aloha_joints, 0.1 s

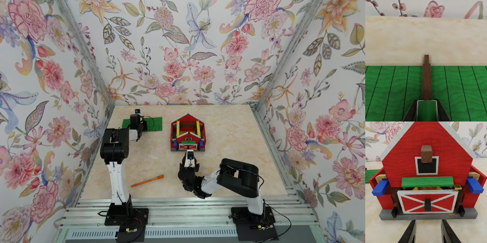R joints 69 116 42 55 68 20, 288 0 89, 99 -1 -13, -1 -100 -3, 29. L joints 1 128 74 20 -2 -2, 577 325 28, 83 6 -56, 7 -100 0, 18. Camera -130 47 872, 65 -2 -76, -1 -100 1
[0.016, 2.243, 1.298, 0.346, -0.040, -0.036, 0.19, 1.196, 2.025, 0.733, 0.959, 1.186, 0.344, 0.32]

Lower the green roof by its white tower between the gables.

[0.016, 2.200, 1.306, 0.286, -0.040, -0.034, 0.00, 1.174, 2.003, 0.690, 1.055, 1.103, 0.271, 0.33]
